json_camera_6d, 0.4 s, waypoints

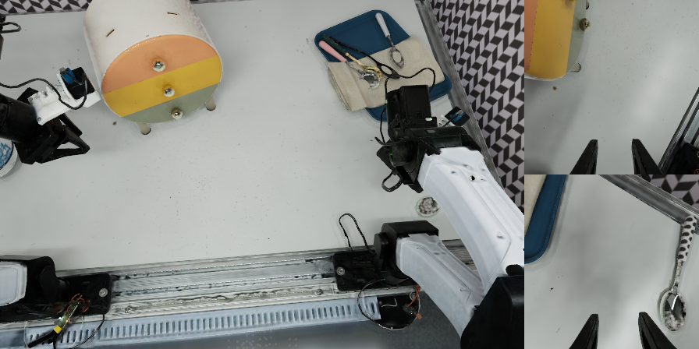R 289 -21 712, 39 5 92, 64 70 -31, 39. L -307 -56 610, 38 18 91, 54 76 -37, 31. Camera 713, -1 -42 -91
{"right": {"position": [0.289, -0.021, 0.712], "rotation": [0.661, -0.710, -0.243, 0.642, 0.703, -0.307], "gripper": 0.039}, "left": {"position": [-0.307, -0.056, 0.610], "rotation": [0.756, -0.626, -0.190, 0.535, 0.759, -0.370], "gripper": 0.031}}

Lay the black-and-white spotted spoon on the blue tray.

{"right": {"position": [0.405, 0.018, 0.714], "rotation": [0.868, -0.482, -0.122, 0.406, 0.828, -0.386], "gripper": 0.038}, "left": {"position": [-0.307, -0.056, 0.609], "rotation": [0.756, -0.626, -0.190, 0.535, 0.759, -0.370], "gripper": 0.030}}
